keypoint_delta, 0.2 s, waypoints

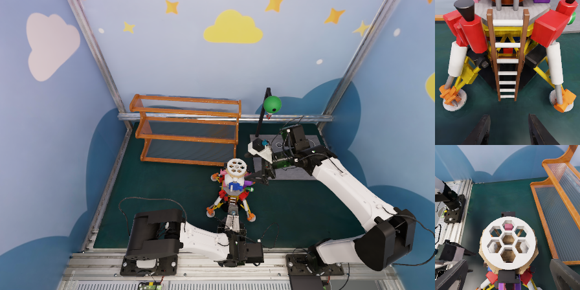R 122 603 403, -86 50 9, 11 1 99, 92. L 72 809 281, 8 56 83, 100 -2 -9, 44. Camera 882, 2 77 64, 100 -2 0

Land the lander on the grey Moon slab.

R499497501499501496500499505 L498501499504500502495498502
